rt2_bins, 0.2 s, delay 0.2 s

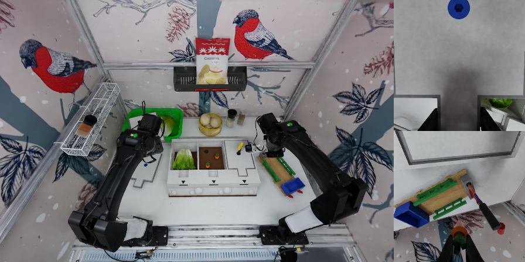R 317 -280 222, 29 -31 -90, 95 0 31, 15. L 300 279 268, 47 17 -87, 35 -94 0, 46. Camera -113 78 878, 65 -1 -76, -1 -100 0

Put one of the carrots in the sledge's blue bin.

0 103 104 110 104 136 139 255 128 128 128 128 128 128 255
